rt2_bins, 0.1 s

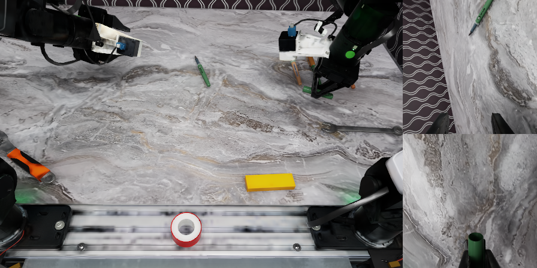R 252 -252 92, 9 16 -98, 92 -39 2, 15. L 366 154 121, 63 -54 -56, -54 22 -81, 43. Camera -195 -3 489, 64 -3 -77, -1 -100 3

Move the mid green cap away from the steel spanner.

0 120 146 127 124 133 103 255 128 128 128 128 128 128 135
